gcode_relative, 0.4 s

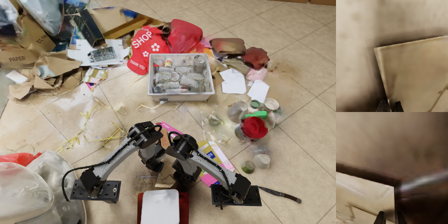R 122 -63 16, 1 35 -94, -61 -74 -28, 15. L 178 46 15, -10 -33 -94, -40 -85 34, 11. Camera -140 -12 1217, 53 1 -85, 3 -100 0

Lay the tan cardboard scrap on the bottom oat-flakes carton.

T1 G91 G1 X5.0 Y7.2 Z-0.2 A0.8 B-0.4 C-0.5 S16.0
T2 G91 G1 X-0.4 Y-3.8 Z0.9 A-0.5 B0.1 C-0.4 S10.6
